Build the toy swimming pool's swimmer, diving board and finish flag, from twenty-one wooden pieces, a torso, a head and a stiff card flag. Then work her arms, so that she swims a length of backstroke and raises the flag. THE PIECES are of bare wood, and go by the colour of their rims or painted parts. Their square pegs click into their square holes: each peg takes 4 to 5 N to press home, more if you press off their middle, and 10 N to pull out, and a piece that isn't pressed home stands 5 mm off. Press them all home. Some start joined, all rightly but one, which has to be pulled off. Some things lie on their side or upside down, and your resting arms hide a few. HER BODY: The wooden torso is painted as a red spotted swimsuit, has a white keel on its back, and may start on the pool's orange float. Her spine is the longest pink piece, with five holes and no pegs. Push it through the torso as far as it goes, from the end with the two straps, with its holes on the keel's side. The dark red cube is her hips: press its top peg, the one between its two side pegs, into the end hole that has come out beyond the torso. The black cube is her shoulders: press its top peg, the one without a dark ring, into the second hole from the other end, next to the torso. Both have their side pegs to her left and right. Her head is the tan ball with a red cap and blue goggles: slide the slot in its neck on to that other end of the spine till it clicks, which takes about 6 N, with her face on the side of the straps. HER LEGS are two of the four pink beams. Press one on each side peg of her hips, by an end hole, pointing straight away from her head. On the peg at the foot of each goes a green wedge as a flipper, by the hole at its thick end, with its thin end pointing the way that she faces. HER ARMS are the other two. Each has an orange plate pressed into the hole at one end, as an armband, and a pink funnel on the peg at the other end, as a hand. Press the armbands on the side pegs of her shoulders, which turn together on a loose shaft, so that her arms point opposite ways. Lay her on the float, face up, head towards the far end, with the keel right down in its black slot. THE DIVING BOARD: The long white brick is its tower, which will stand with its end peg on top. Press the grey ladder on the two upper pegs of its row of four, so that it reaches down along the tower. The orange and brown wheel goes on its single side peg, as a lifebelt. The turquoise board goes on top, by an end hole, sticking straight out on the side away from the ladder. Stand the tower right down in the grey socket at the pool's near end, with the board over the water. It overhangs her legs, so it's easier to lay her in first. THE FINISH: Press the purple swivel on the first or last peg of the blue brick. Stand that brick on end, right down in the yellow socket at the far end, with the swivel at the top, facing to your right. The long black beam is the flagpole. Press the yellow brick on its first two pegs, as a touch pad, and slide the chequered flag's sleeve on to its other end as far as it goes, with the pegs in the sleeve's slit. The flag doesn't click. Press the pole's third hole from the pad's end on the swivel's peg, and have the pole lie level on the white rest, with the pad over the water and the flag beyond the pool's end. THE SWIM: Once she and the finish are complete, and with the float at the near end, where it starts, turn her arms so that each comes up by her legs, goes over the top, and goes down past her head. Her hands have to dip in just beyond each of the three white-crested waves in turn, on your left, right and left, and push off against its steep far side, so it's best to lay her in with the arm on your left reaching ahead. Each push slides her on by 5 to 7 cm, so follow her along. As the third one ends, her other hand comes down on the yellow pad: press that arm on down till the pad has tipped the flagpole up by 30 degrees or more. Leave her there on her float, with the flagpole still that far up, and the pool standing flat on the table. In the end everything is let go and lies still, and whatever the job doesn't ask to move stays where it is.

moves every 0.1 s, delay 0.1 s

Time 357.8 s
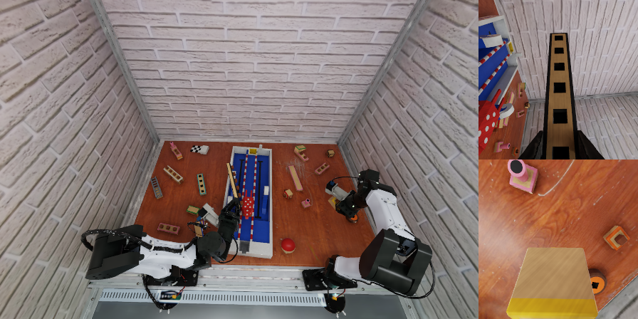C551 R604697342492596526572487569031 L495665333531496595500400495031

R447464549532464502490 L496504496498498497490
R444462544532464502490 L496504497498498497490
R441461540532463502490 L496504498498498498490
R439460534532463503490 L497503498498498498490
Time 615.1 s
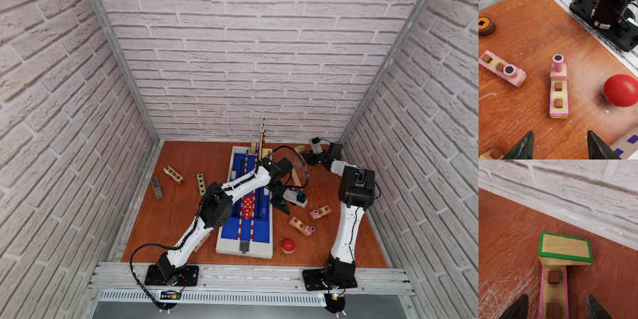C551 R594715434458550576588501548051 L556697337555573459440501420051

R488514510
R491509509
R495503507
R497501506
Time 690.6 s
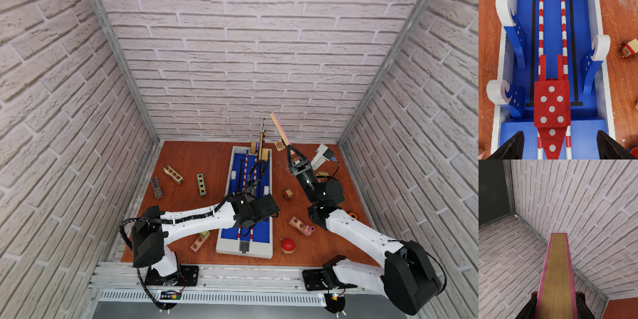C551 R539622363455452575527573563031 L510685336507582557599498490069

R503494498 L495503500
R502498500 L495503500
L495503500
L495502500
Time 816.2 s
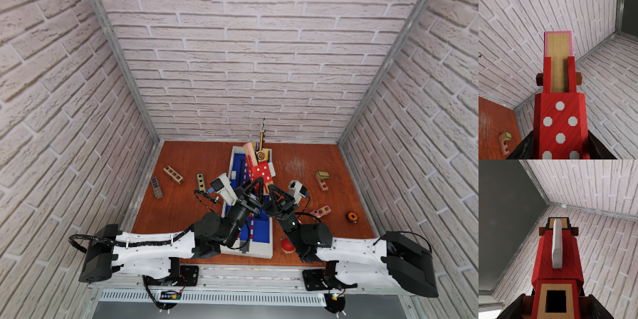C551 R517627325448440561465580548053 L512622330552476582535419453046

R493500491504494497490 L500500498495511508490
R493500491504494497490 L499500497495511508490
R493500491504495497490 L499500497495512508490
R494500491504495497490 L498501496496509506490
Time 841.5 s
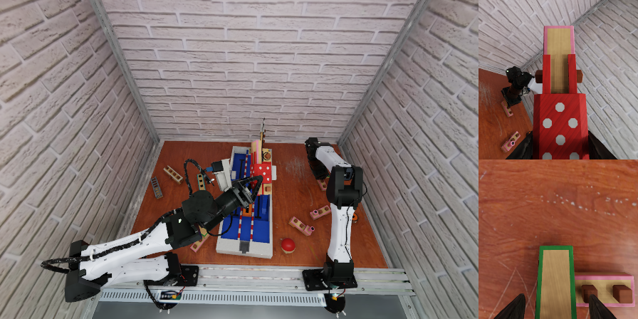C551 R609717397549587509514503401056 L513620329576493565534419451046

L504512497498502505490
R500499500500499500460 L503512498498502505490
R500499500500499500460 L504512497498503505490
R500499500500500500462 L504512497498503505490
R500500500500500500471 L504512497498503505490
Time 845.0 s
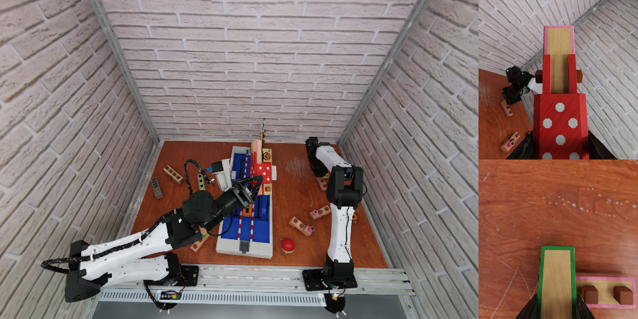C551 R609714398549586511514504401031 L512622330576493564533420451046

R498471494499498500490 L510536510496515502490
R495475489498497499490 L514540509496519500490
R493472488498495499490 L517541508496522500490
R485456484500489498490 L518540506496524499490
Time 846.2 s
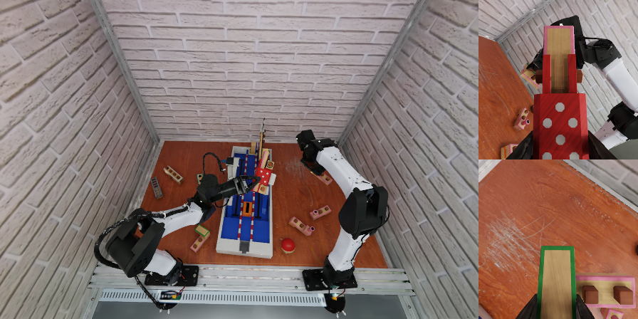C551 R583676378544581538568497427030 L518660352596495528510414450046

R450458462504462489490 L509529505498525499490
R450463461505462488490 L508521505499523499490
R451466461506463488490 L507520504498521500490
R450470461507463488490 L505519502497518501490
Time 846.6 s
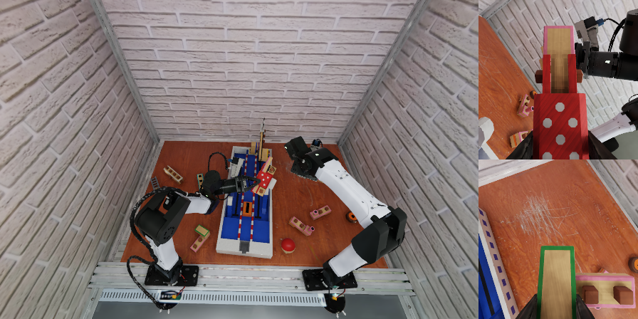C551 R565665366533575557591490460031 L520669357599494510500414449046

R449474462508464488490 L505520501496516502490
R449478461509464489490 L503519500495513503490
R448481461509465489490 L502517499494510504490
R448486461511465490490 L501514498494508504490
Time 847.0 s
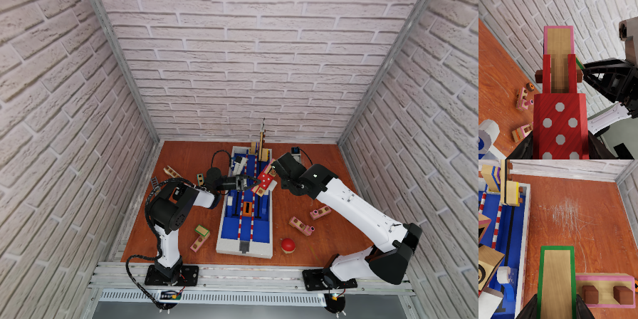C551 R547659353516569570598479499031 L521672357600494499494415448046

R446488461512466490490 L501512499494506503490
R445495460513466491490 L501513501493505503490
R443496461514466492490 L501514502492505504490
R444503461515468494490 L501514502492504504490
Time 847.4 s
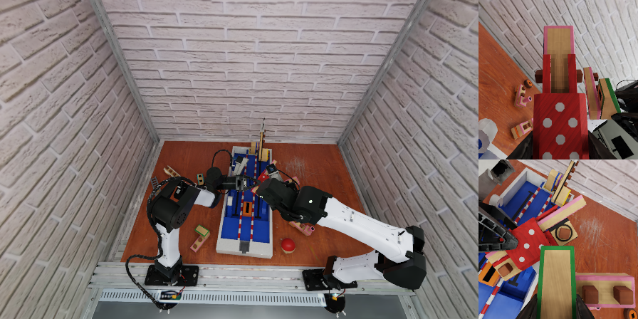C551 R529659339496562578587464534030 L521672357600494495492415448046

R444506462515469495490 L501514502492504504490
R450508467514473498490 L501514502491504504490
R455508473513477501490 L501514501491504505490
R465508483510484504490 L501512500492503504490
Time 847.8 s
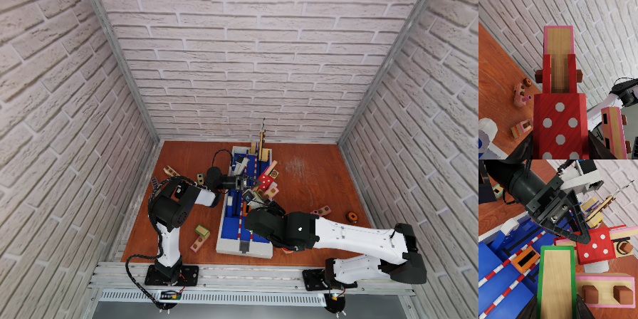C551 R514666327477555580568450554031 L521672357600494494491415448046

R472508489508488505490 L501510500492503504490
R479506495506492506490 L501509499492503504490
R483506497504493506490 L500508497492503504490
R487505500503495505490 L500507497492503504490
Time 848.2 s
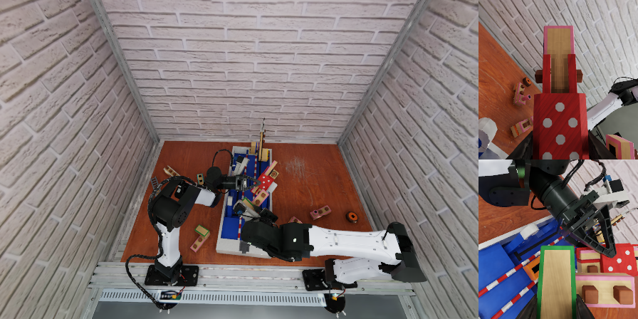C551 R509670325470551580562446557031 L521672357600494493491415448046

R489505501502496505490 L500506496492503504490
R491504502501497506490 L500505496492503504490
R492505502500498506490 L500504495492503504490
R493505502500498505490 L500504494492503504490
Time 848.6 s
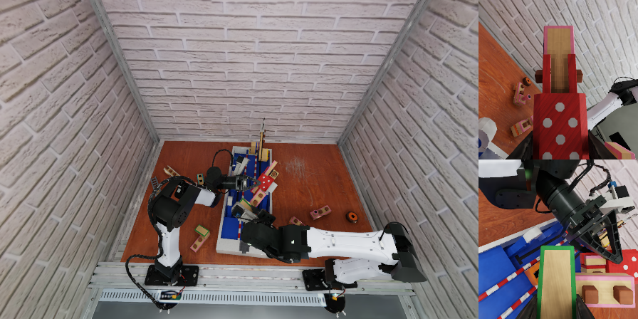C551 R507671326468549581560445558031 L521672356600494493491415448046

R494505502499498505490 L500503494492503504490
R494504500499498505490 L500504494491502504490
R494503499499498505490 L500506495491502505490
R494502498498497505490 L500508496491502505490
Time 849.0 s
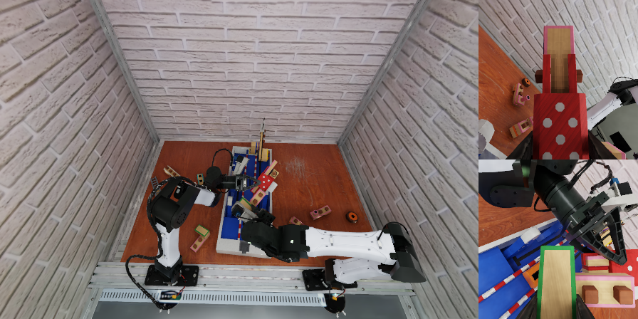C551 R507672327468548581561445557031 L521671356600493493491416447046

R494503498498497505490 L499508497491502505490
R494503498498498505490 L500509497491502505490
R494502497498498505490 L500508497491502504490
R494502497498498505490 L500508496492502504490
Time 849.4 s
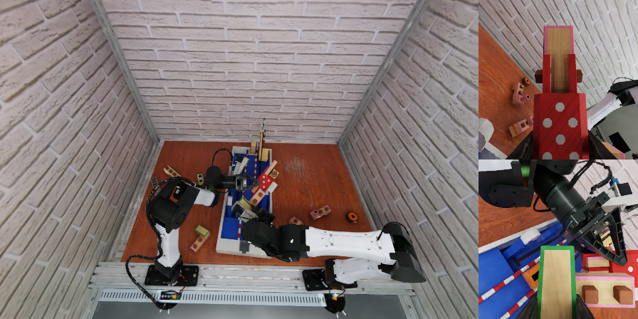C551 R507672327468548581561445557031 L521671356600494493491415448046

R494502497498498505490 L499508497492502504490
R494502497498498505490 L499508497492502504490
R494502497498498505490 L500508496492502504490
R494502497498498505490 L500508496492502504490
R495502497498498504490 L500508496492502504490
R496501497499498504490 L499508497492502504490
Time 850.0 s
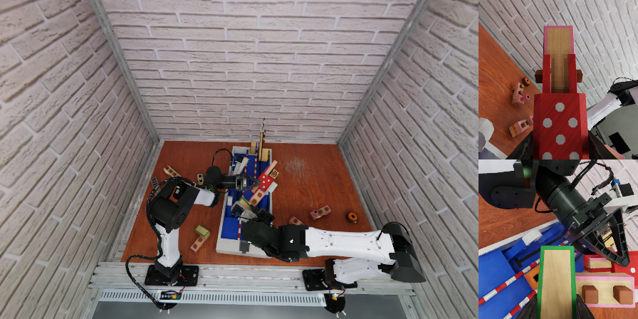C551 R506672327466548581561446558031 L521671356600494493491415448046

R497499498499499503490 L500508497492502504490
R499499499 L500508496492502504490
R499498499 L500508496492502504490
R499497499 L499507497492502504490
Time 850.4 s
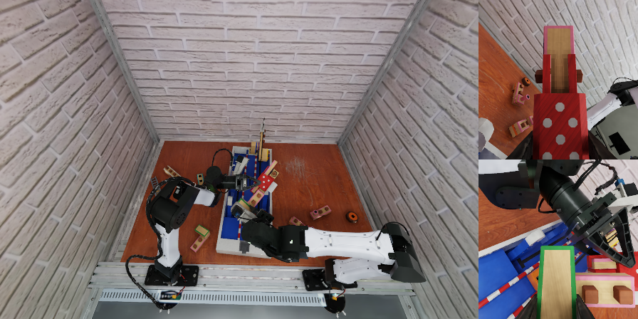C551 R506673327465548580561447559031 L521671356600494493491415448046

R499498499 L499508497492502504490
R499497499 L500508496492502504490
R499497499 L500508496492502504490
R499498499 L500508496492502504490
R499497499 L499508497492502504490
R499498499 L500508497492502504490
R499497499 L500508497492502504490
R499498499 L500508496492502504490
R499498499 L497506497491503503490
R499497499 L495505497490504501490
R499497499 L496502494491504501490
R499498499 L497502493492504502490
R499498499 L498507495491503503490
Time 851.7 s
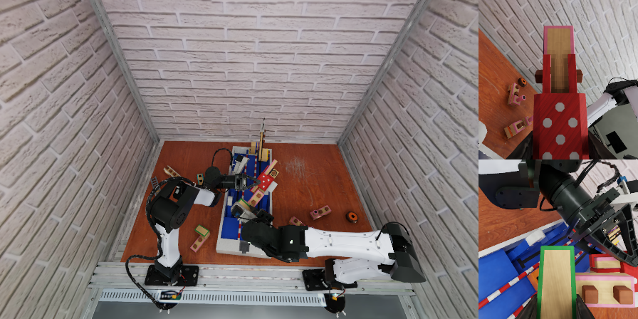C551 R506673327465548580561447559031 L521669355599491492488415448046

R499497499 L498509496491503504490
R500498499 L498508496491503504490
R499498499 L498509497492503504490
R499498499 L498509497492502504490
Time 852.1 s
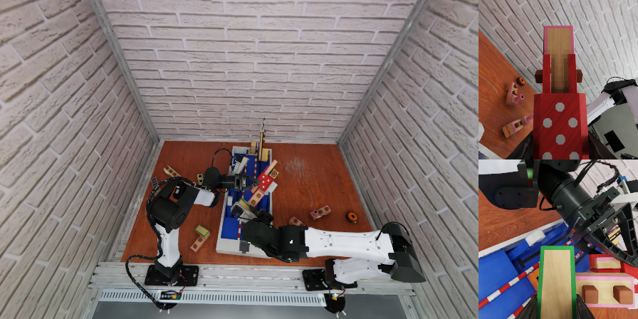C551 R506673327465548580561447559031 L520669355599491491488415449046

R499497499 L499509497492502504490
R500497499 L498509498492502504490
R500498499 L499508498492502504490
R499498499 L499508498492502504490
R500497499 L499508498492502504490
R500498499 L499508498492502504490
R500498499 L499508498492502504490
R500497499 L499508499492502504490
R500498499 L499507499493501503490
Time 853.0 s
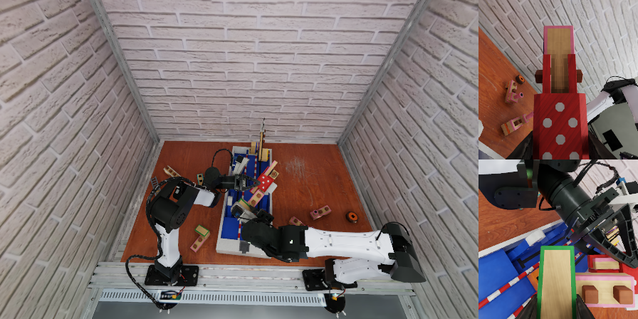C551 R506673327465548580561447559031 L520670354599492490488413452046

R499498499 L499505500495500502490
R500498499 L499504500496500502490
R500497499 L499503500497500502490
R500497499 L500502500497500502490
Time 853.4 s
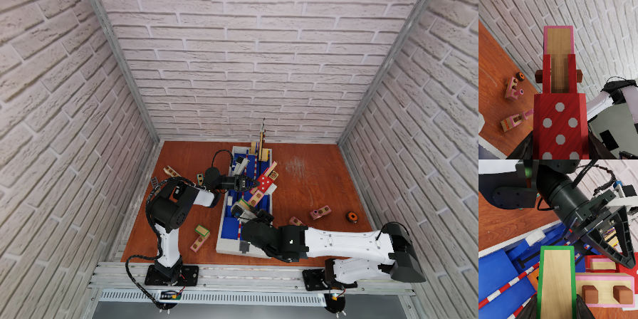C551 R506673327465548580561447559031 L520671354599493490489412454046

R499498499
R499497499 L500502500
R500498499 L500503501
R500497499 L500503501
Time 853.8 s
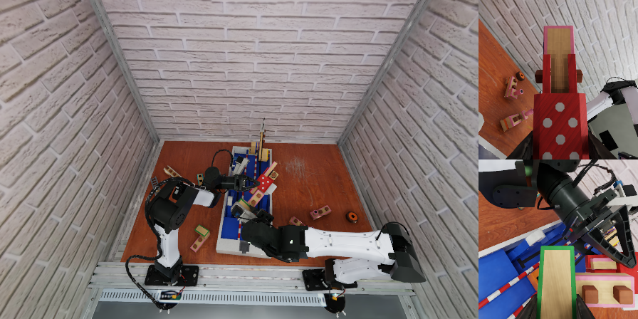C551 R506673327465548580561447559031 L520670354599493490489412454046

R499497499 L500503500
R499497499 L500503500
R499498499 L500503500
R500497499 L499502501
R500498499 L498501501
R500498499
R500497499
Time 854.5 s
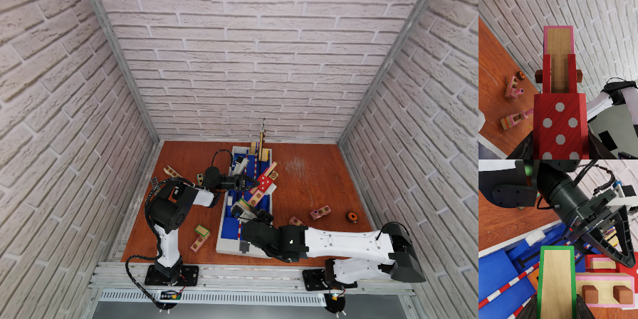C551 R506673327465548580561447559031 L520670354599494490490411455046

R500497499
R500498499
R499498499
R499498499
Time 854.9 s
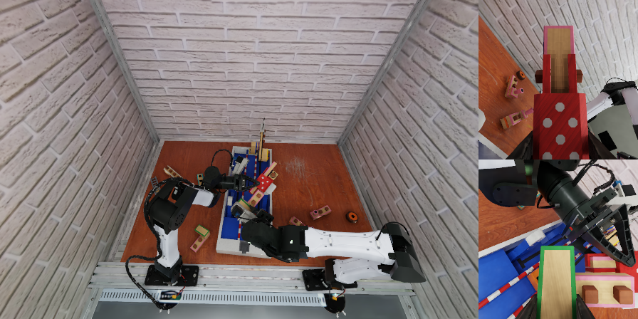C551 R506673327465548580561447559031 L520671354599494490490411456046

R500498499
R500497499
R500498499
R499498499
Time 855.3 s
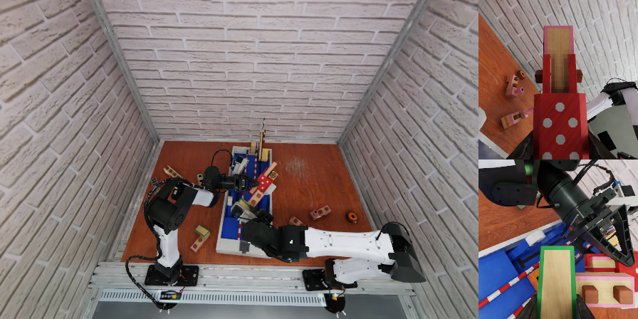C551 R506673327465548580561447559031 L520671354599495490490411456046

R499498499
R500497499
R499497499
R500498499
R500498499
R500497499
R500497499
R499498499
R500498499
R500498499
R500497499
R499497499
R499497499
R499498499
R499498499
R500498499 L500498499
R500499499 L500495498500500499490
R500501499499500501490 L500493496501501499490
R501503499 L500491496
R501505498498499500490 L500491495501501499490
R502507498 L501491495501502498490
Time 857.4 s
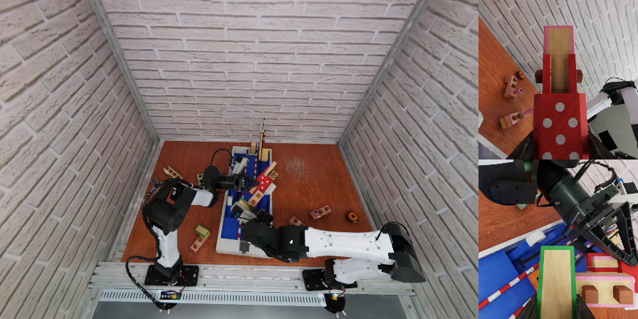C551 R506673327465548580562447559031 L519669354599494490490411455046

R503508498497499498490 L502491495
R504509498497499497490 L502490495502502498490
R504509498497499497490 L501490495502502498490
R504509498497499497490 L501490496502501498490
R503508498497500498490 L501491496
R503508498498500498490 L501492495
R504506499 L502493493
R504505499 L502494491502502499490
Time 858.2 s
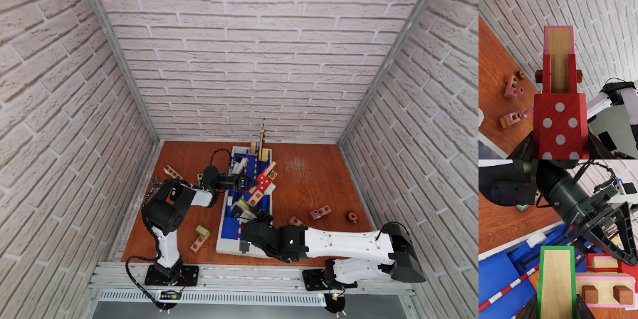C551 R505673326464548580562448559031 L519670354599494491491411456046

R504503501499501499490 L503495488502504499490
R504501502 L504496485502505499490
R505500503500502499490 L504497484502506499490
R505498504501502499490 L505498482502507500490
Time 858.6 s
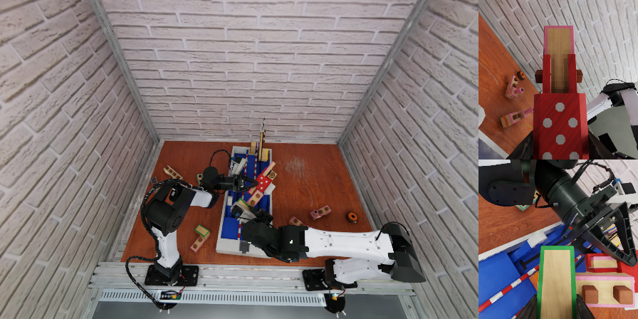C551 R505673326464548580562448559031 L518670353599495491491410457046

R505497505 L505496482503508499490
R506496505502503500490 L505496481503508500490
R506496505502503500490 L505496481503508500490
R506496506502503500490 L505496481503508500490
R506498505501503499490 L505494481506508499490
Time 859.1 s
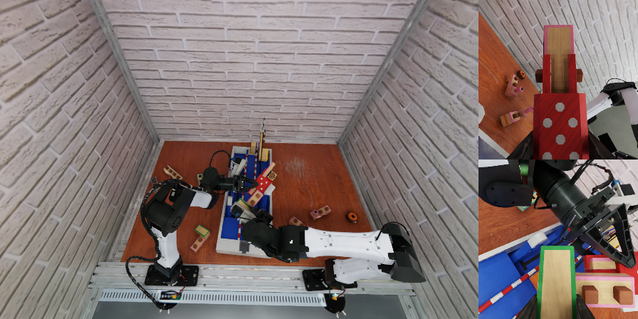C551 R505673326463548580562448559031 L518670353599495491491411456046

R507499505501503499490 L505492482510507499490
R507499504501503498490 L504490483514506499490
R507500504501503498490 L503488486516504499490
R507501504501502498490 L503488488517504499490
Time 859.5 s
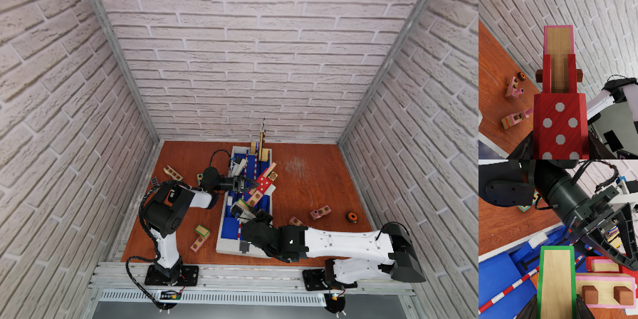C551 R505673326463548580562449560031 L519669352599495491491415448046

R507502504500502498490 L502488489517503499490
R506504502500502498490 L502488492513502499490
R506505501499501498490 L502489495508502499490
R507510500498501497490 L502487495506502499490
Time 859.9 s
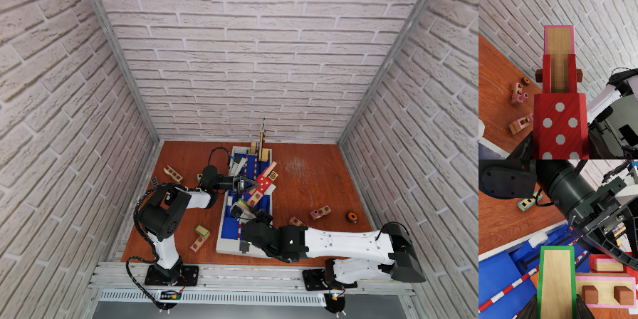C551 R505673326463548579561448560031 L518666351600496492491422438046

R507515499496500495490 L502483495505501498490
R509521498495500493490 L502478492506503497490
R511526498494500492490 L503475490507504496490
R512529497493500491490 L503474489507504495490
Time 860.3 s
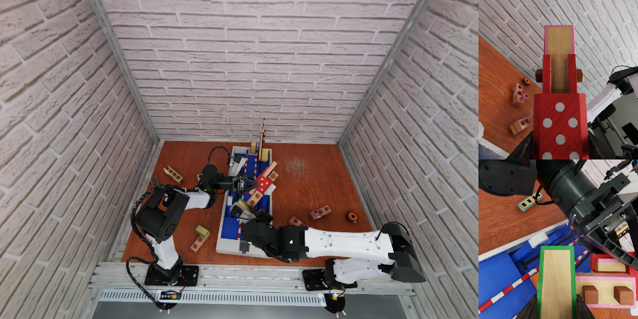C551 R505673326463548579561448560031 L518665351600496491492423436046

R512532497492500491490 L503473489508504495490
R514534497492501490490 L503470487508505494490
R514537496491500489490 L503468486509505494490
R515540496490500488490 L503466485510506494490
R515540496490500488490 L503466485510506494490
R516542496490500488490 L503464484510506493490
R517544495489500487490 L503463483511507493490
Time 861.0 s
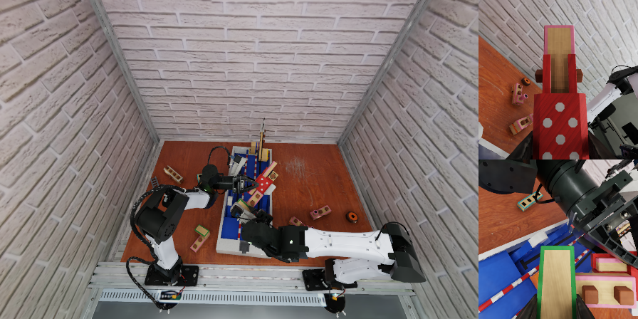C551 R505673326463548579561448560031 L518665351600496491492423437046

R517544495489500487490 L503463483511507493490
R517544495489500487490 L503463483511507493490
R517544495489500487490 L503462483511507493490
R517544495489500487490 L503463483511507493490
R517544495489500487490 L503463482511507493490
R517544495489500487490 L503463483511507493490
R517544495489500487490 L503462483511507493490
R517544495489500487490 L503462483511507493490
R511530498493501491490 L502475486508506496490
R507519500496501494490 L502485488504505498490
R505516501497501494490 L502487489504505498490
R503508500499501497490 L501493495502502499490
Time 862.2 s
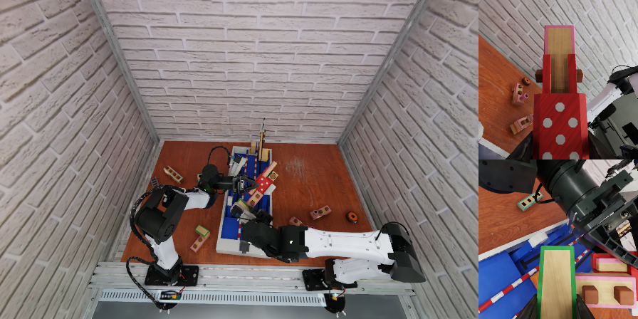C551 R505673326463548579561448560031 L518666351600497492492423437046

R500502499500500499490 L500498500500500500490
R498497499500500500490 L500502504498498501490
R498497499 L500501503
R498493499501500502490 L500505506497497501490
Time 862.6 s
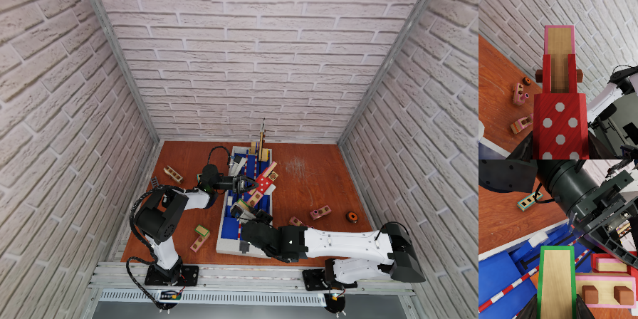C551 R505674326464548579561448560031 L518666351600497492493423437046

R497489500502500503490 L499506509497496501490
R496486500502500503490 L499508510497495501490
R496485500502500504490 L499509511496495501490
R496485500502500504490 L499509509497496501490
